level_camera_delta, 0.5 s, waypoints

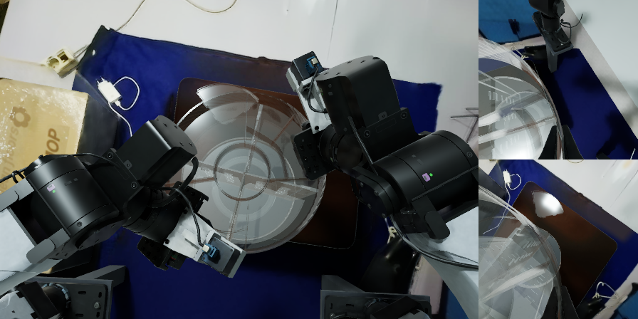R 106 516 129, -20 90 38, 90 2 44, 4. L -37 513 -37, 59 71 -37, -50 -4 -87, 7. Camera 835, 0 99 16, 100 0 0

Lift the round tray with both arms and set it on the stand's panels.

R500498503503501500496 L500497499500501499493
